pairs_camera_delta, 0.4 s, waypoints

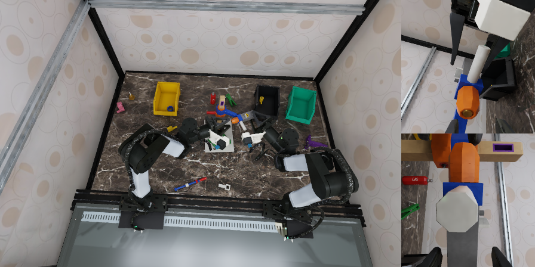R 223 -73 929, -59 -73 35, 0 -43 -90, 48. L 115 -43 926, 93 -33 18, 10 69 72, 36. Camera 978, 0 -47 -89

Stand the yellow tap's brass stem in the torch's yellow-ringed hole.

R: position x=+28 y=+40 z=-3 rotation rx=-7.5 ry=-1.5 rz=+0.7 grip=+1 | L: position x=-28 y=+7 z=-16 rotation rx=+1.3 ry=+0.8 rz=+0.1 grip=+1
